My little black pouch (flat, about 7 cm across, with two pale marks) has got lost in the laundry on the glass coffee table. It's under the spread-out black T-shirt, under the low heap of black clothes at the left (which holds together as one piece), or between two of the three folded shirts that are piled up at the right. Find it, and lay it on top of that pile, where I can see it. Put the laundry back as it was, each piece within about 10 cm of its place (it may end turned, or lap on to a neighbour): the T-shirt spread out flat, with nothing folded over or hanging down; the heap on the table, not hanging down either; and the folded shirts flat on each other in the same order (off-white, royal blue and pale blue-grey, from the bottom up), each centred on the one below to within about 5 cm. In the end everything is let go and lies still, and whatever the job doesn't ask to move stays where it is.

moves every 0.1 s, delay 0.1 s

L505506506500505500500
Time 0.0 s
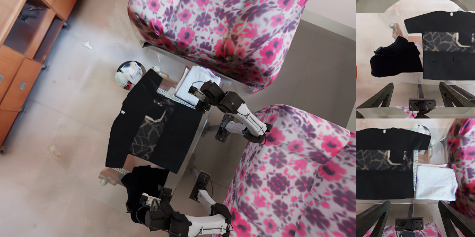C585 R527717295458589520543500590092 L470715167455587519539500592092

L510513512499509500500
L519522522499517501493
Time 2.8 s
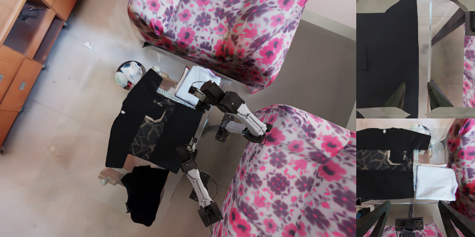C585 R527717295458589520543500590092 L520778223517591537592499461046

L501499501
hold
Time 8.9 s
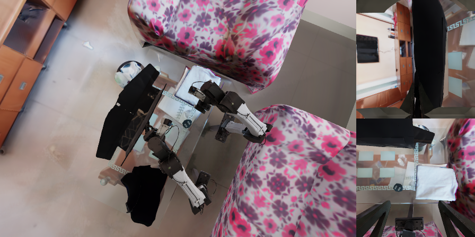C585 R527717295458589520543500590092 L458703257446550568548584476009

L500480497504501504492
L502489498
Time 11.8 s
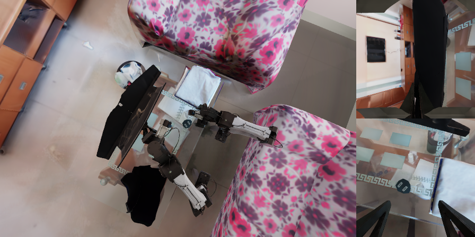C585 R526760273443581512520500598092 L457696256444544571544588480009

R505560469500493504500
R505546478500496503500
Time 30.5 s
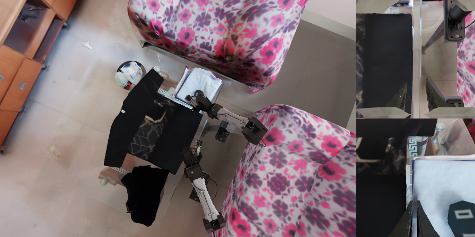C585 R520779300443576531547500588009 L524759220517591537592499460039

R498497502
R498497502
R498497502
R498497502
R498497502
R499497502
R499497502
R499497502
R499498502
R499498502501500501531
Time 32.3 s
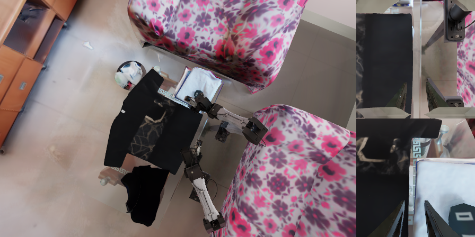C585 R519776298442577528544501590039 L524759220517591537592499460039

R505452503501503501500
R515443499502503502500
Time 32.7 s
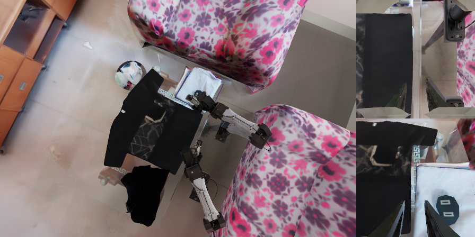C585 R524759296443577528545501589039 L524759220517591537592499460039

R526450495502501502500
R520464495
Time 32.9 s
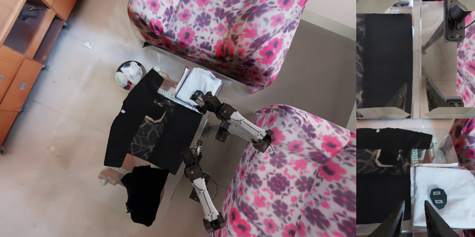C585 R528749295443576530547500588039 L524759220517591537592499460039

R515474496
R508487497
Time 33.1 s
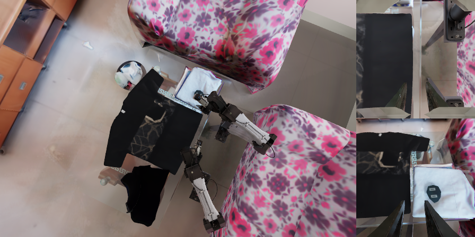C585 R531744294442576531547499588039 L524759220517591537592499460039

R503495499
hold
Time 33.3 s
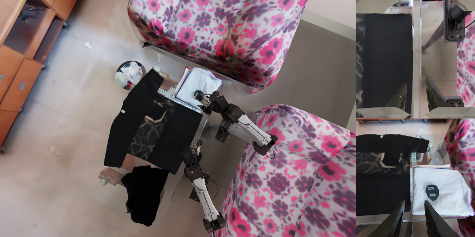C585 R532742294442575531546499589039 L524759220517591537592499460039

R502502500
R502502500
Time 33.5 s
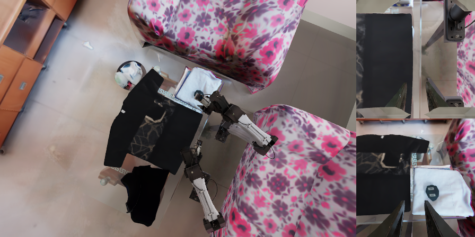C585 R532742294442575531546499589039 L524759220517591537592499460039

R502502500
hold
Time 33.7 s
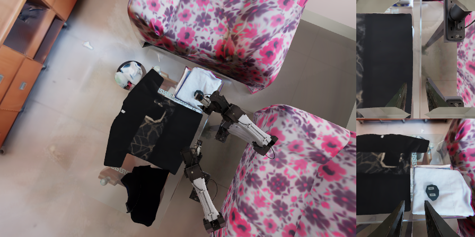C585 R532743294442575531546499589039 L524759220517591537592499460039

hold
hold
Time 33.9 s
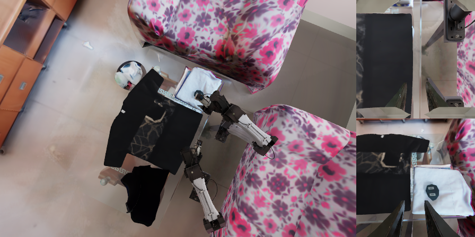C585 R532742294442575531546500589039 L524759220517591537592499460039

hold
hold
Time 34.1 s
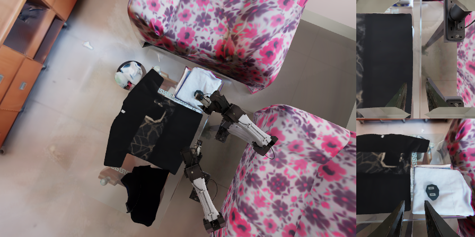C585 R532742294442575530546500589039 L524759220517591537592499460039

hold
hold
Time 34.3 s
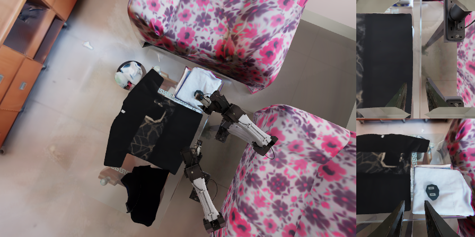C585 R532742294442575530546500589039 L524759220517591537592499460039

hold
hold
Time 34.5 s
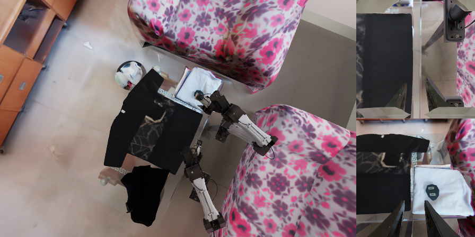C585 R532742294442575530546500589039 L524759220517591537592499460039

hold
hold
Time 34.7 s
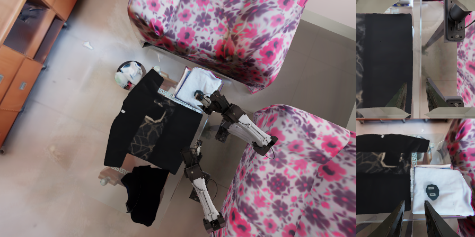C585 R532742294442575530546500589039 L524759220517591537592499460039

hold
hold
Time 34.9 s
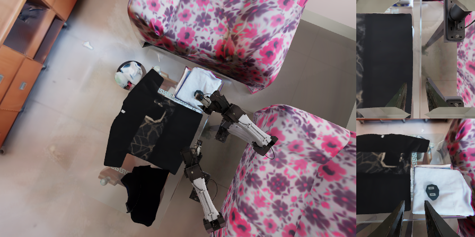C585 R532742294442575530546500589039 L524759220517591537592499460039

hold
hold
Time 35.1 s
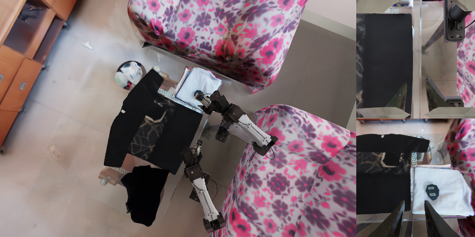C585 R532742294442575530546500589039 L524759220517591537592499460039

done
